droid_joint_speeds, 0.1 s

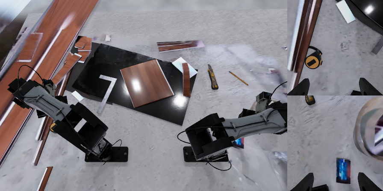R joints -76 59 52 -70 -25 -56, 116 -391 164, 47 -9 -88, -27 -96 -5, 69. L joints 58 78 67 -68 11 42, 169 435 160, 26 5 -96, 25 -97 2, 78. Camera -165 38 874, 49 2 -87, 0 -100 -2

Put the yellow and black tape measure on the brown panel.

[-0.69, -0.05, -0.35, 0.03, -0.08, -0.57, 0.26, 0.29, 0.29, -0.09, 0.25, -0.06, 0.19, 0.16]
